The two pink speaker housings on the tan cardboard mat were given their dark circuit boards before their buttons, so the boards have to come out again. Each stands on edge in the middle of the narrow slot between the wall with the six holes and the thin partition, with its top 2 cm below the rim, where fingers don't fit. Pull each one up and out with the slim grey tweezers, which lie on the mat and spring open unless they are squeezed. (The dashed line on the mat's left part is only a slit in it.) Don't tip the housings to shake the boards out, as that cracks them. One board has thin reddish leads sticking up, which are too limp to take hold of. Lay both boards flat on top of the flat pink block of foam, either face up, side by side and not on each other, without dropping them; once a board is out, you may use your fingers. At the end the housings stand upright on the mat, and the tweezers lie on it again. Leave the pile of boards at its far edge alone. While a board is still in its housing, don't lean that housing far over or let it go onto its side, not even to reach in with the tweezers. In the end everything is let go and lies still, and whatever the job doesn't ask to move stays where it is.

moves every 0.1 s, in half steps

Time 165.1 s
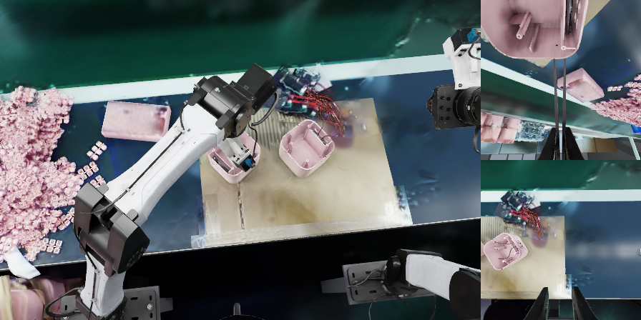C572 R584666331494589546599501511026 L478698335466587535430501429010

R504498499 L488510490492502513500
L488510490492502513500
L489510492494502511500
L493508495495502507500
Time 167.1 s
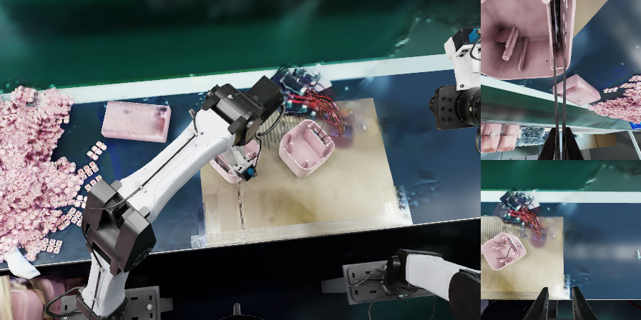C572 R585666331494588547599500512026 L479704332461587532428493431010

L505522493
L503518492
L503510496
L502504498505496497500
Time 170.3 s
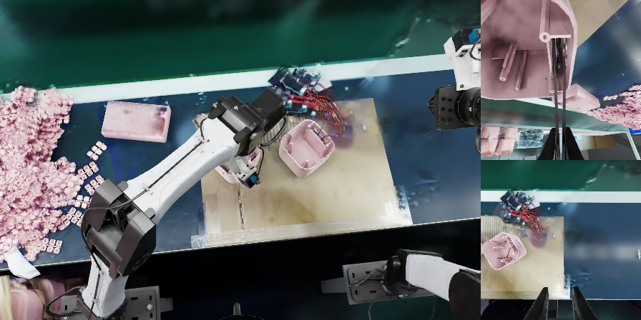C572 R585666331494588547599500512026 L480709330461586532429494430010

L504506499
L505512497
L507516495
L505516495
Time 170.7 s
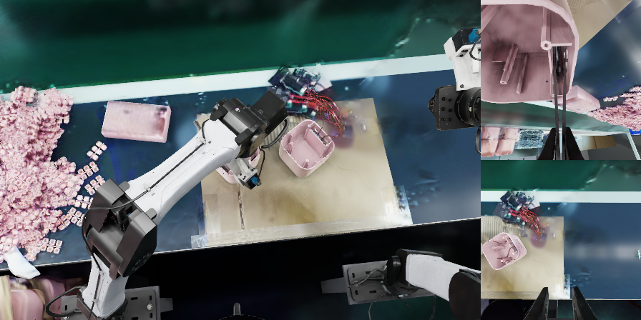C572 R585666331494588547599500512026 L481710329461586532429494430010

L505516495
L505520495
L503516496
L502512498
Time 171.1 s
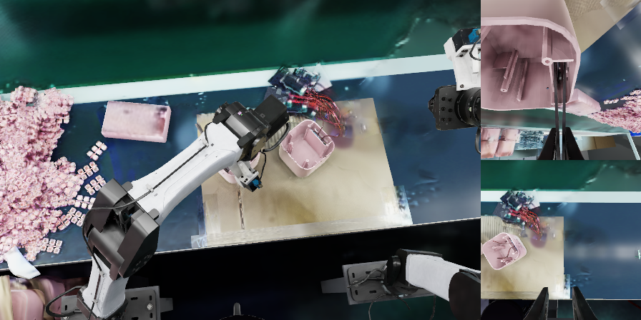C572 R585666331494588547599500512026 L482712329461586532429495430010

L500508498
L500508500
L500506498
L500506500
L500506500
L500504500
hold
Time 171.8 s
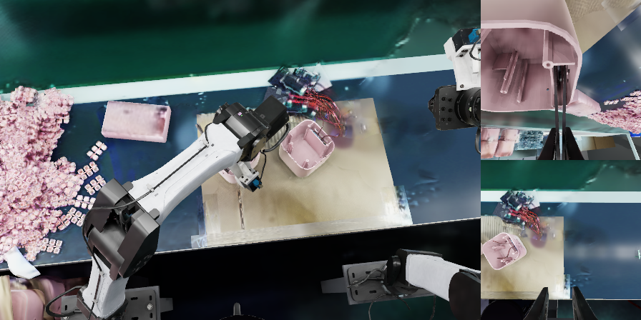C572 R585666331494588547599500512026 L482712329462586532429495429010

hold
L500502498498500500491
L500502498498500500491
L500502498498500502494
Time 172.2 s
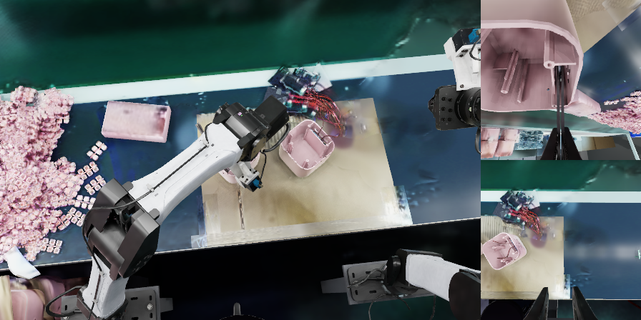C572 R585666331494588547599500512026 L482712329462586533430495429007

L500502498498500502495
L500502498498500502495
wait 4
L500496500
L500492500
L498478500
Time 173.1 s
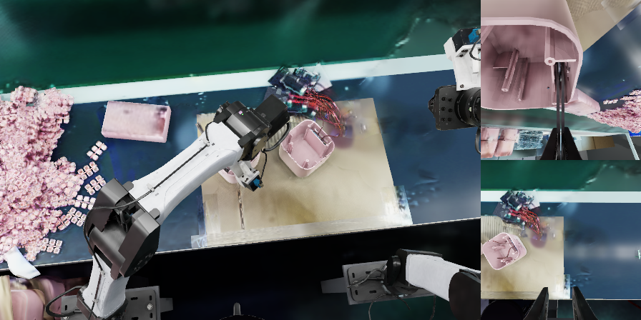C572 R585666331494588547599500512026 L482711329461586532430495429007

L500466498
L498450500
L498440498
L495436495500502498494
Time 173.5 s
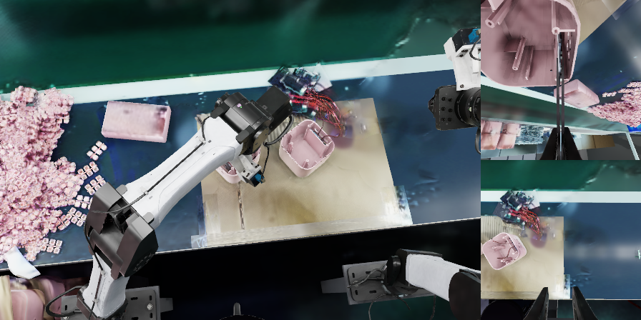C572 R585666331494588547599500512026 L482703329462586533430496429007

L491436492500502498494
L490440490503502496494
L490434490505500493494
L483428491507500493494
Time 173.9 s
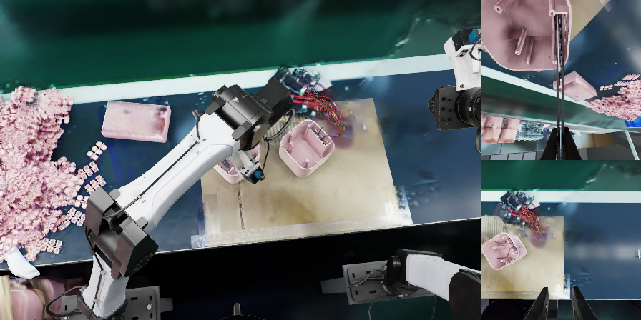C572 R585666331494588547599500512026 L482696329462586533430497429007

L479418492508500491494
L452424498518494487494
L429438502529490483494
L409462509538484480494
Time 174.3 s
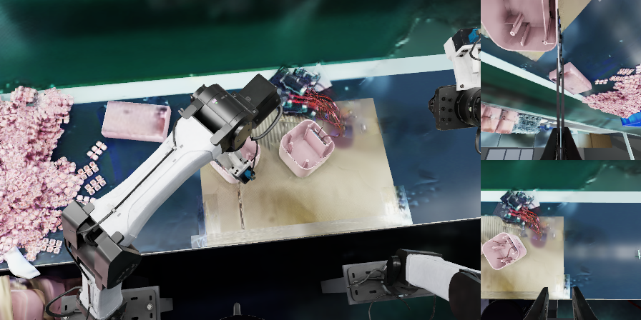C572 R585666331494588547599500512026 L474688326465586537432503427007

L412476526548480478494
L425490538555480475494
L430500545557480473494
L454492545550484478494
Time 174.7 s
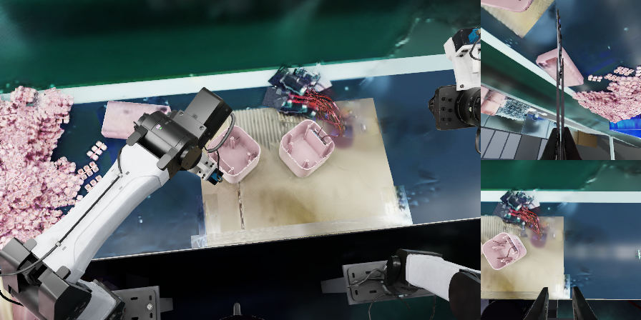C572 R585666331494588547599500512026 L459690325466582546441520422007

L453488549552484478494
L449490550553484476494
L444496541546486479494
L438492542550484480494
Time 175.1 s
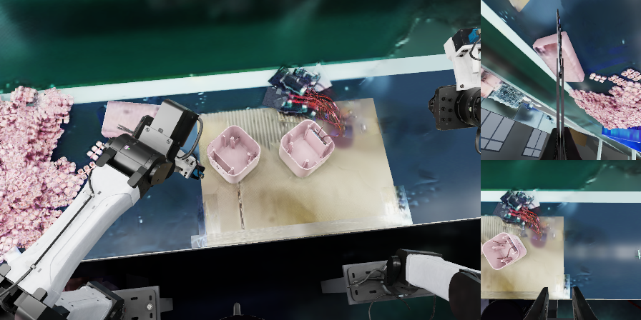C572 R585666331494588547599500512026 L449694327467577555450536421007

L442492545554486479494
L444496541550486482494
L442494543552486480494
L443492547556486479494
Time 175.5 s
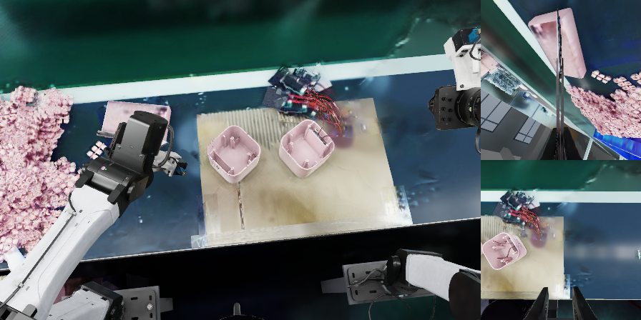C572 R585666331494588547599500512026 L438700329466570563459550423007

L450492542552488478494
L448492544554488479494
L449490548561488478494
L456486543556490479494
